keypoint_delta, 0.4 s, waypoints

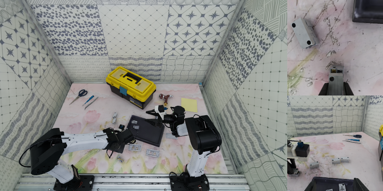R 24 728 432, -99 1 15, 15 1 99, 48. L -166 848 300, -13 94 31, 95 21 -23, 19. Camera 886, 0 77 63, 100 0 0

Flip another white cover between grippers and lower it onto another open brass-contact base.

R500500500499500496501500505 L500503500489497502513502496
